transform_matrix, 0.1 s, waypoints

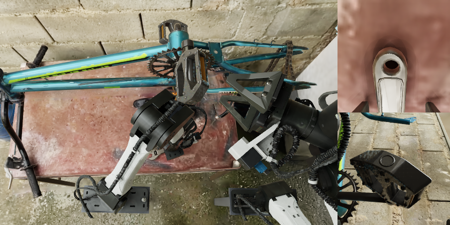R 184 -48 643, 43 90 -3, -2 5 100, 93. L 198 58 15, 0 -1 -100, -94 -34 1, 49. Camera -4 51 1090, 31 2 -95, 2 -100 -1
right matrix: -0.905 -0.017 0.426 0.184 0.425 0.046 0.904 -0.048 -0.035 0.999 -0.035 0.643; gripper: 0.093
left matrix: 0.343 -0.939 -0.005 0.198 -0.939 -0.343 -0.012 0.058 0.010 0.009 -1.000 0.015; gripper: 0.049

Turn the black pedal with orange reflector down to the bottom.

right matrix: -0.897 -0.038 0.440 0.187 0.429 0.159 0.889 -0.038 -0.104 0.986 -0.127 0.655; gripper: 0.094
left matrix: 0.341 -0.940 0.000 0.199 -0.940 -0.341 0.007 0.062 -0.007 -0.002 -1.000 0.019; gripper: 0.050
